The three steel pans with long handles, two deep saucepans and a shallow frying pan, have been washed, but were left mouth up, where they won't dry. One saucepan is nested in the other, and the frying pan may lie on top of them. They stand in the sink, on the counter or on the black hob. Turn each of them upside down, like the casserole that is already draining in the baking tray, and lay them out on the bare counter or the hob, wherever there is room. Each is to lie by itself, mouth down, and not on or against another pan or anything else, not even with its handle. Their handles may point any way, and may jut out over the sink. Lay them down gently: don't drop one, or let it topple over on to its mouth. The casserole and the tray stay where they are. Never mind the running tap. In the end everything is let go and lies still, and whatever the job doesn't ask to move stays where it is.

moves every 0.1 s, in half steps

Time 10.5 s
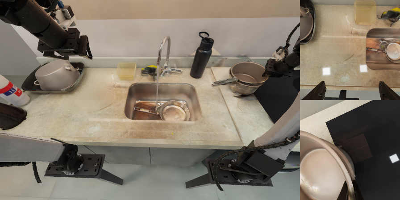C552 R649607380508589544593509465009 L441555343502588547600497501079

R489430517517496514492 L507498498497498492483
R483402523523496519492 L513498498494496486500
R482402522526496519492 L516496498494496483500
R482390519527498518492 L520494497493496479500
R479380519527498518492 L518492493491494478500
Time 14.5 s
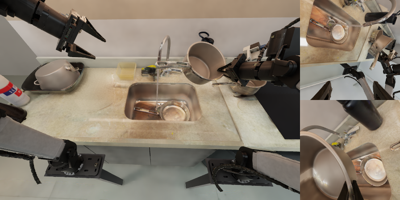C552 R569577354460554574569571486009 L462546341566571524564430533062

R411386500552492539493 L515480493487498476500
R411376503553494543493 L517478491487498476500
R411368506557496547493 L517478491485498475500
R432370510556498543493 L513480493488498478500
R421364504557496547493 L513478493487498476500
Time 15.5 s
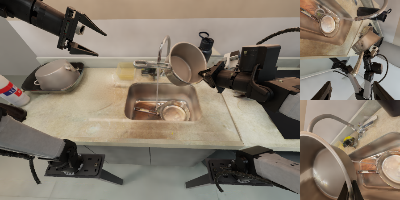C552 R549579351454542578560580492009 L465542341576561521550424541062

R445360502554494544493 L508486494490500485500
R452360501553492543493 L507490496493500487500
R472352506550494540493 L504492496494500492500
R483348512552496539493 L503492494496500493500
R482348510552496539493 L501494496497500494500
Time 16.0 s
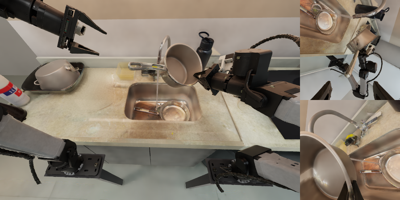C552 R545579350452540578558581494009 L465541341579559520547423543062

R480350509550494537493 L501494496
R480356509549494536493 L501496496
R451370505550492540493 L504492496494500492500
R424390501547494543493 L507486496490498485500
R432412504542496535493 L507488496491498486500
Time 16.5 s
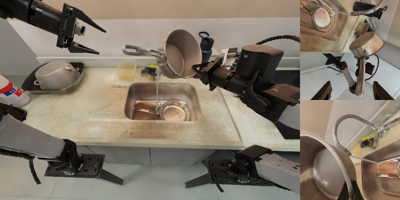C552 R537568348444522580544589506009 L466540340581555519542422546062

R431436508537500536493 L508486497490498485500
R435448521533510538493 L511486497488500483500
R430454527533514543493 L511484497487498479500
R451446522532514539493 L508488500490498485500
R462436527535516542493 L508488500490498485500
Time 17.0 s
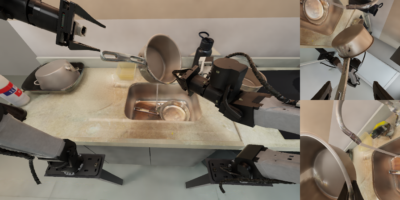C552 R521574348438515577535593510009 L467537339586548516534421552062

R471424533538518545493 L508488500490500485500
R468424536539518546493 L508488500491500483500
R471430527535516542493 L507490501491500486500
R481430520535512539493 L507494501493500487500
R489426517533512538493 L506494503494500489500
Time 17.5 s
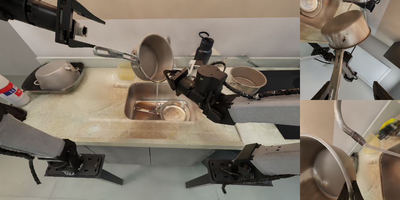C552 R514576352440506580527596513009 L468534339590541515527422556062

R496424518532514536493 L506498503496500490500
R499426516530512535493 L503496503497500492500
R497430514530512532493 L504498501497500494500
R497432514529510531493 L503496500497500494500
R496434513527510529493 L503496500497500494500
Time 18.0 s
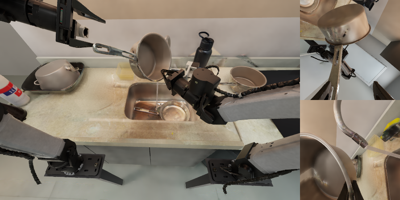C552 R511577355442501581522596515009 L469534339591539514524422558062

R499430510527510529493 L503496500
R502424507527510526493
R504420507527510526493
R507418507527510526493
R507420507526508525493
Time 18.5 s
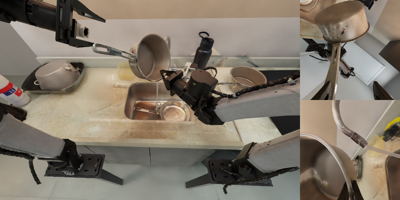C552 R511578355442499582520597516009 L469533339592537513523423560062

R506424506526508525493
R506428506524508524493
R506432503522506521493
R506440500519504518493
R506448497517502514493
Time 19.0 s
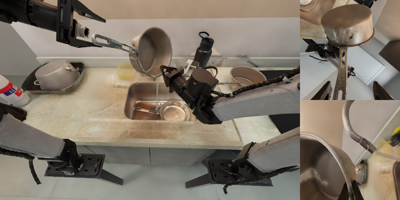C552 R511573357446490584515597521009 L469533339592537513522423559062

R504460496514500511493
R503472494510498507493
R500482494507498504493
R500492497
R500496497
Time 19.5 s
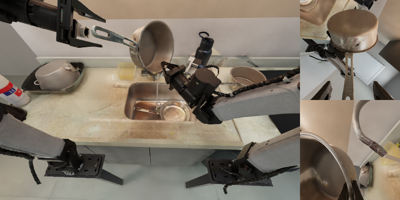C552 R511569357447484583511596525009 L469533339592537513522423559062

hold
hold
hold
hold
L527510495498504493500
L552518492497506489500
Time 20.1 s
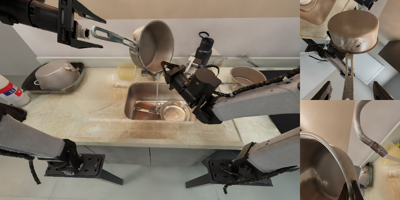C552 R511569356447484583511596526009 L470535339592536513521424561062

L569522492497508486500
L572508497501508484500
L552496509505504486500
L544494518507500490500
L540492519507498493500
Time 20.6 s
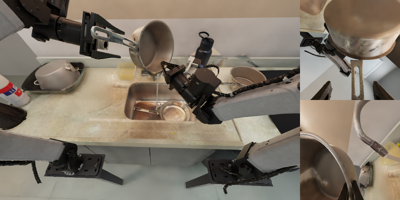C552 R511569356447484583511596526009 L482540336595530506520425563062

L538494515507498496500
L533496512508498497500
L520496514508496500500
L516498515507494501500
L516498515509494503500
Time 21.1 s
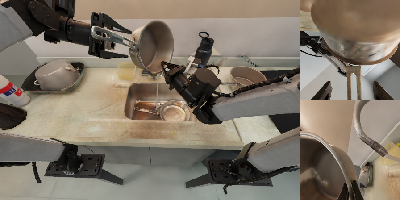C552 R511569356447484583511596526009 L487540337596527504518424562062

L519502512507494504500
L519504512507494504500
L519504512506494503500
L513502513507494501490
L507498513509494503490
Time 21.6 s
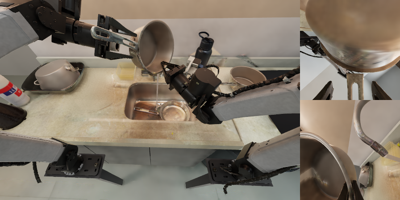C552 R511569356447484583511596526009 L490542337596527504519425563055

L504496513509494503494
L503494511509494503500
L503494508509494503500
L503494508509494503500
L502494507507496501460
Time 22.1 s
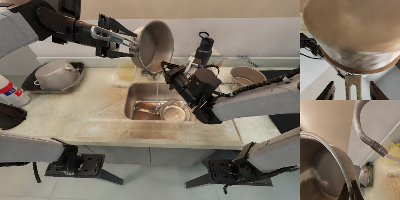C552 R511569356447484583511596526009 L490541338596528506518423562043

L500496506504496501460
L500498506503498500466
L500498506503498500477
L499498504503498500478
L500498503503498500478
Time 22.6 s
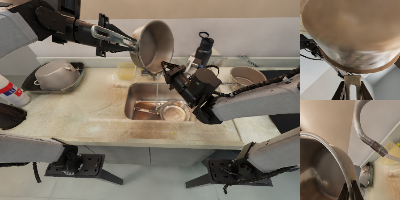C552 R511569356447483583511596526009 L491541338596528507518423561023

hold
hold
hold
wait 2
R500502500499500499537 L503484500510504496490
R500502500499500499537 L503466497517506491490
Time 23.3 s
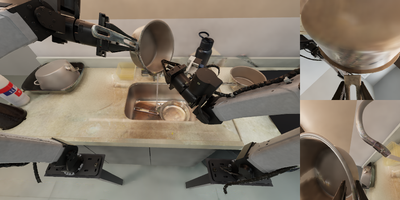C552 R511567356447482583509596527017 L491541337596528508518423561023

R499508501499500496526 L503456494524508490490
R493536507491500489500 L504444490529512487490
R508544483490500487500 L490448504527510490490
R526550459490500487500 L476448519527508492490
R530552451488500486500 L472448523527508492490
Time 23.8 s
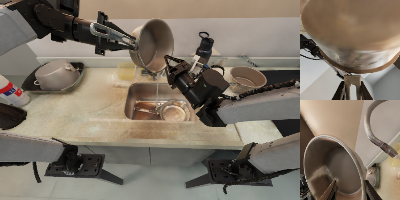C552 R515563352448476582504595531045 L490540339596528508518423561023

R547562460484502476500 L457458525528502502490
R558576475475504465500 L447470518528498511490
R561610486467506454500 L446468501527500512490
R552634506458506443500 L442474488527498518490
R521644515455502446500 L464470482524504510490
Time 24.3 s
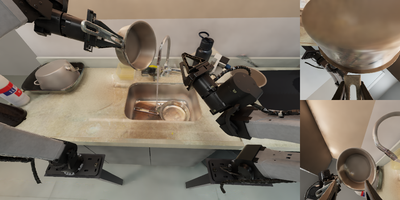C552 R528556345451473583506594534044 L478544345589542518522425563023

R502646518457498450500 L484464479523510502490
R506644517455498451500 L477468481524506507490
R524638521455500448500 L462472482526500517490
R543632522455502446500 L443482487526492525490
R546626522452502446500 L435488484525488532490
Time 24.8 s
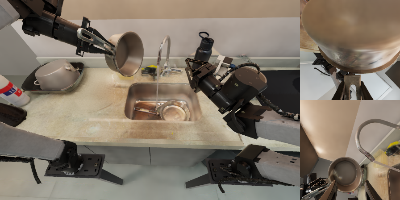C552 R534564349450489586521594525044 L469550345579557524529431567023

R540624522450500446500 L435492478525488535490
R537624522450498446500 L436492474526490536490
R539626521448498447500 L437496476526488539490
R543626516447498449500 L435506478522488541490
R544622515447498451500 L433516483518486542490
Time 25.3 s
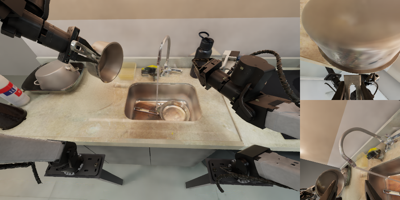C552 R543568355453508588541590514044 L456556342556575535538439570023

R545620513447498451500 L429522487515484542490
R545624513445498453500 L426524490515482545490
R547624512444500454500 L423520490516482546490
R550620509446500456500 L422518491518480548490
R551616505444500457500 L421516493518478548490
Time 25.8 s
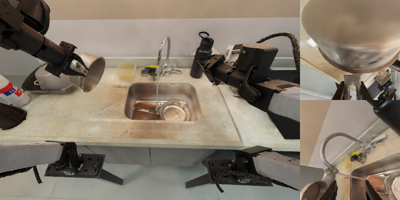C552 R551573361459526587557582503044 L444566337530587539543451576023

R552614503446500458500 L419516497516478549490
R554614502446500458500 L417514503518476551490
R554614499444500460500 L414514506518476553490
R555612498444500460500 L414514506518474553490
R557608496446500461500 L410512504516472555490
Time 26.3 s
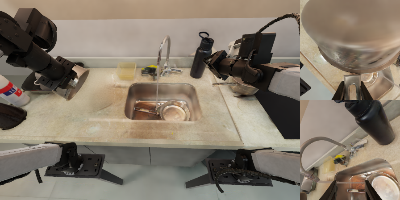C552 R561578369469545584572568491044 L430577332496592539544467583023

R559606493444500463500 L405512503517470558490
R562606490444502463500 L404510502517470561490
R563606489444504463500 L402510500515470562490
R563606486444504463500 L400508500517470563490
R563604486444504463500 L397506500517468566490
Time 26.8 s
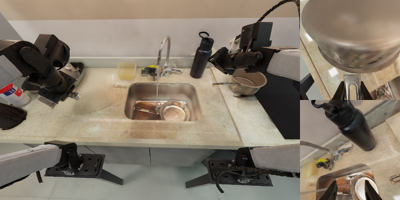C552 R570582375480559579583553482044 L417589329467588535540480590023

R565602485443504464500 L395504499515468568490
R565600482443504464500 L397504500515468570490
R566600478443504464500 L400502500514468572490
R566600475443504464500 L401508502513468573490
R566600475441504466500 L401512504510468576490
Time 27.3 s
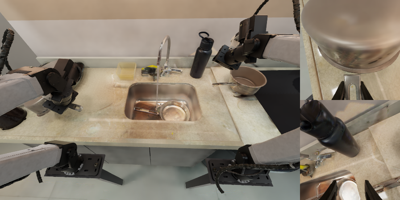C552 R579586382493568573590536475044 L407600327442576529532489594023

R563596472443506467500 L411518514510472573490
R559594468443504470500 L418518521511474572490
R552592461446504473500 L428506525514478566490
R553590462446504473500 L438506524515482559490
R555590464444506471500 L448508519516484552490
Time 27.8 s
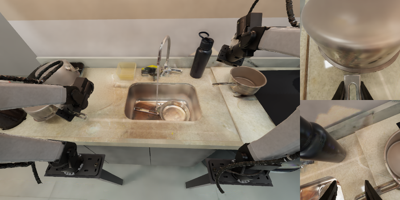C552 R589590387507576565593518469044 L398618329423561521525498597023

R547586460447504477500 L455494512513486546490
R550588460446506475500 L461496506511488541490
R556588459444506474500 L465494505511490538490
R562588465443506473500 L463492501508490538490
R563590464442506471500 L466490495505490535490
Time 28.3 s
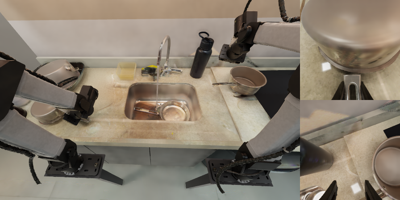C552 R597592393520579558594502465044 L397628330421557523524495597023

R559590457442506471500 L470484493500492528490
R554588455443506473500 L477486489496494521490
R550584451443504475500 L481490482490496516490
R550582451444506477500 L485500478485496513490
R539578446447504482500 L485498478485496513540
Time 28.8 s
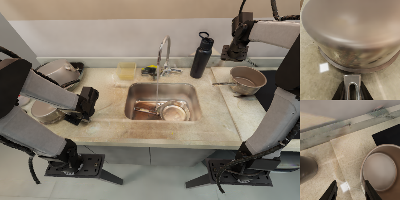C552 R605595397532580551592487463044 L396629331420555524524492597026

R526576439450504488500 L485498478485496513540
R516574435455502492500 L487498476483498512531
R513570435457502495500 L488502475480498509500
R512570439456502496500 L490504473479498507500
R510572438458502498500 L491506475482498507500
